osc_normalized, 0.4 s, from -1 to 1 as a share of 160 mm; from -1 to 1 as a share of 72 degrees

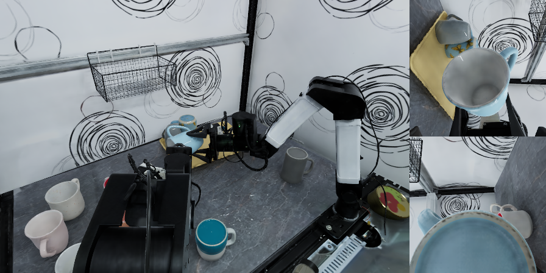R 414 -12 176, 69 71 -11, -9 -7 -99, 75. L 347 74 185, 86 -49 -15, 10 -13 99, 94. Camera -140 326 615, 69 -49 -54, -58 -82 0

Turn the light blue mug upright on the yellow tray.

[0.001, 0.015, 0.019, -0.021, -0.012, 0.016, 0.28, -0.020, -0.111, -0.084, 0.019, 0.004, -0.027, -1.00]
